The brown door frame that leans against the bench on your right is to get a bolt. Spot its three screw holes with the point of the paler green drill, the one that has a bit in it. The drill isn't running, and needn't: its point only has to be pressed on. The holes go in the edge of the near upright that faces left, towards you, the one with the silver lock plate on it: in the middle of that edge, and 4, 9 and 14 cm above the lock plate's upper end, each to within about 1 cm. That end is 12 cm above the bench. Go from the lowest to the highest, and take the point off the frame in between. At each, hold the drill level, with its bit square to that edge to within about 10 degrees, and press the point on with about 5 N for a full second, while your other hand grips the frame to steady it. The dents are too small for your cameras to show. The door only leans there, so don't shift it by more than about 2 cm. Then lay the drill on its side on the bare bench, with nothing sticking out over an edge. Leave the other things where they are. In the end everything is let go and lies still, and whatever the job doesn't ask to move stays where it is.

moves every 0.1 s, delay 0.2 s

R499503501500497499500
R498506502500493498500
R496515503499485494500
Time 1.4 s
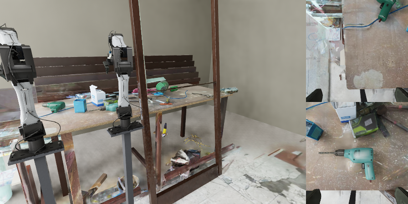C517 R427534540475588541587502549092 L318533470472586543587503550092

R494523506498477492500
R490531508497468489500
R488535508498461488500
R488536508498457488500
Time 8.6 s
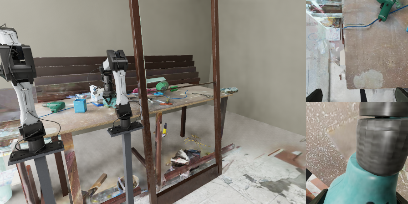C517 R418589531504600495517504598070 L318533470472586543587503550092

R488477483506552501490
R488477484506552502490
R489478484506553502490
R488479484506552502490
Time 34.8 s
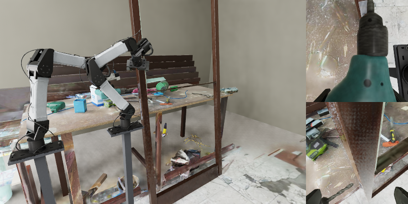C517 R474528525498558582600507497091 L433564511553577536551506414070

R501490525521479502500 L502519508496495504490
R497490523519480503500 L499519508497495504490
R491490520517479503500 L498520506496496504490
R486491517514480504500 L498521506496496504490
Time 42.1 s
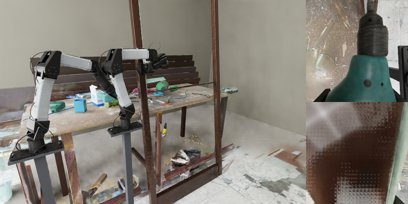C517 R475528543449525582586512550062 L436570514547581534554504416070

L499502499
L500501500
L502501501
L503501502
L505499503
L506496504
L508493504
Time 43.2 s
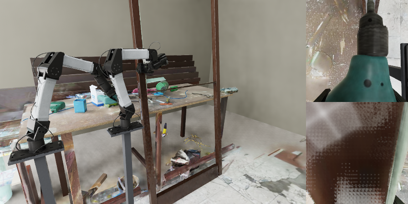C517 R475528543449525582586512550062 L436575514545584531554502416070

L510482508504501497490
L510482508504501497490
L510483507504501497490
L510483508505501497490
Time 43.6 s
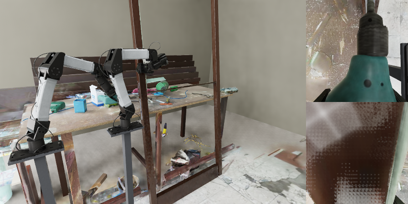C517 R475528543449525582586512550062 L437575514545584531554502416070

L510483508505501497490
L511483508505501497490
L511483508505501497490
L511483508505501497490
L511483508505501497490
L511483508505501497490
L511484508505501497490
L511484508505501497490
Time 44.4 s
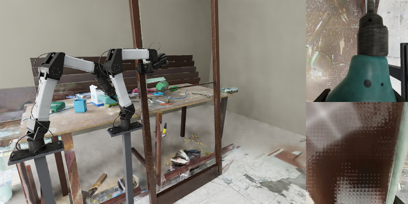C517 R475528543449525582586512550062 L437575514544584531554502416070

L510484507505501497490
L509484507505501497490
L509484507505501497490
L500500500500500500490
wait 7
R500500499 L496494499
R500500499500500500490 L492489498501500499490
L483480496503500498490
L476470492504501497490
L474460491504501497490
L475451492505501496490
L484454494505502496490
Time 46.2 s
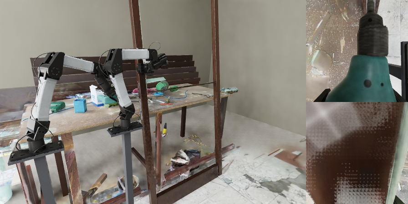C517 R475528543449525582586512550062 L434574514544585530555502416070

L494453498506503495490
L500452500506503495490
L501455501506503495490
L504464502506503495490
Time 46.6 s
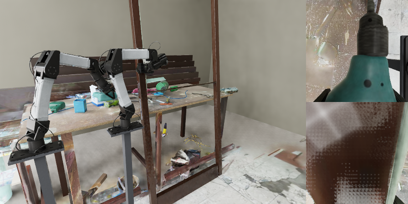C517 R475528543449525582586512550062 L430569513543585530555502417070

L506475500504503496490
L507482499502502497490
L507484500502502497490
L506486500501502498490
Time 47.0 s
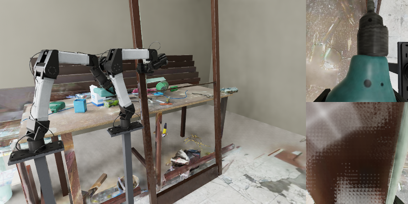C517 R475528543449525582586512550062 L431562514545583533555504417070

L507490499
L509492500
L508493500
L506492499
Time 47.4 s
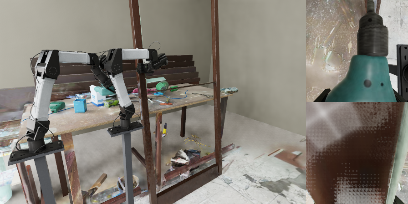C517 R475528543449525582586512550062 L432560515545582534555504416070

L502491498
L501490499
L501489499
L501489499
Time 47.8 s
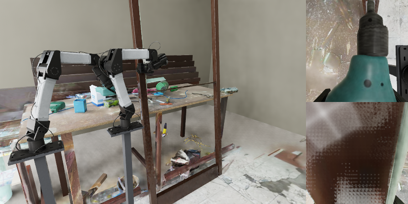C517 R475528543449525582586512550062 L434561515546583533554504416070

L501489499
L501490499
L500490499
L501491499
L500493499
L500494499
L500493498
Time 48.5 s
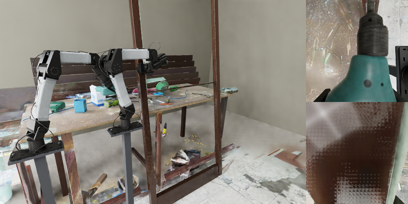C517 R475528543449525582586512550062 L434560515546582533554504416070

L501493499
L501492499
L501492499
L501493499
L501494499
L501495499
L501494499
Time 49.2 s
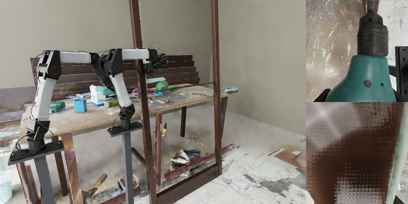C517 R475528543449525582586512550062 L434559516546582534554504416070

L501494499
L501494499
L501495498
L501495498
L501495499
L501495498
L501495499
L501496499
L501496499
L501496499
L501496498
L501496499
L501496499
L501496499
L501496498
L501497498
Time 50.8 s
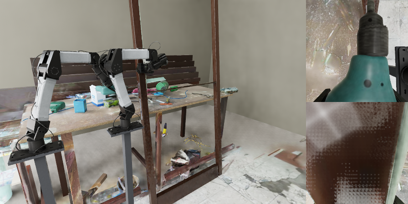C517 R475528543449525582586512550062 L434559516546582534554504416070

L501497499
L501497499
L501498499
L501498499
L501498499
L501498499
L502498500
L504498500
L504498501
L504499501
